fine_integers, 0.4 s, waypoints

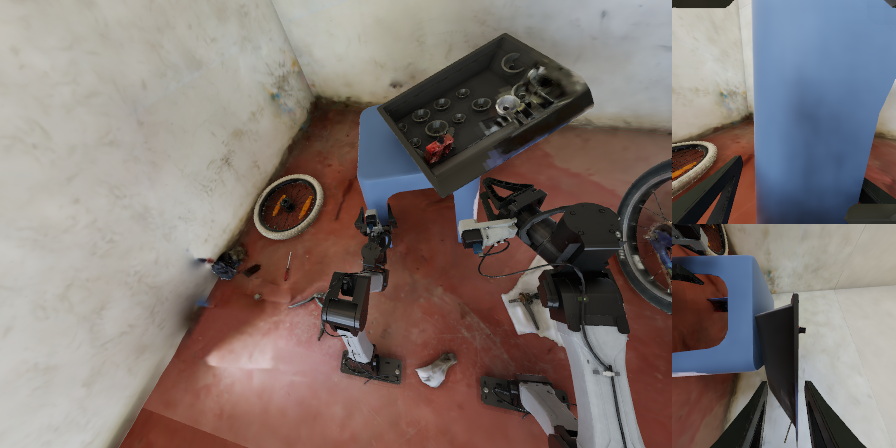R 347 -92 499, 81 59 -4, 7 -3 100, 40. L 476 205 238, 97 11 24, 12 -99 -1, 90. Camera -15 -5 998, 46 37 -81, 18 -93 -32
34679,-9170,49943,9250,16802,16697,3974,47646,20507,23798,-18814,-1006,-23937,9010

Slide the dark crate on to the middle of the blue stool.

36527,-6672,51219,8272,16962,16822,3966,48180,20826,24324,-18723,-1042,-23994,9060
